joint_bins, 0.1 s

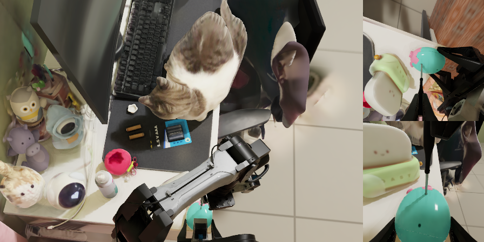R joints 91 115 33 -30 71 113, 158 -51 13, 95 -11 -30, -12 -99 0, 68. L joints -59 124 110 -91 -6 22, 196 -69 112, -4 27 -96, -99 -14 0, 7. Camera -115 27 1219, 43 -5 -90, -11 -99 0

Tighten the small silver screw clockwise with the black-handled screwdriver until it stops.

128 128 128 128 128 128 170 128 128 128 128 128 128 0
